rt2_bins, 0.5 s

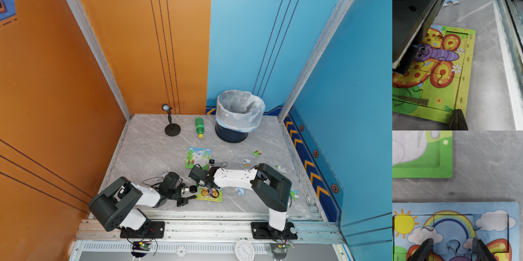R 234 -18 22, 41 -6 -91, -13 -99 1, 47. L 149 65 19, 6 -81 -58, -100 -7 0, 0. Camera -122 48 897, 64 1 -77, 1 -100 -1

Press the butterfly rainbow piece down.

0 136 128 141 133 154 133 131 128 128 128 128 128 128 255
